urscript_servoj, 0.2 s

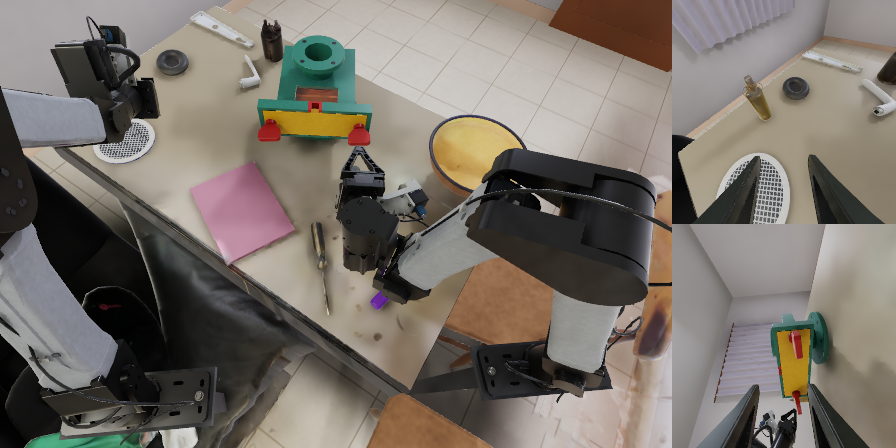R joints 58 119 41 72 62 99, 343 -39 121, 100 -6 -4, -4 8 -100, 51. L joints 5 116 69 16 -3 7, 553 375 104, 85 14 -51, 8 -99 -13, 50. Camera -26 46 605, 46 -7 -89, -8 -100 4
servoj([1.0149, 2.0719, 0.7218, 1.2509, 1.0762, 1.7351]) # right
rq_move(115) # right
servoj([0.0957, 2.0307, 1.2074, 0.2873, -0.0538, 0.1206]) # left
rq_move(118) # left

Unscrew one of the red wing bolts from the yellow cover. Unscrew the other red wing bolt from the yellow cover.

servoj([0.9485, 2.1928, 0.7727, 1.3790, 1.0494, 1.6208]) # right
servoj([0.0339, 1.9487, 1.0616, 0.4224, -0.1435, 0.2516]) # left
rq_move(116) # left
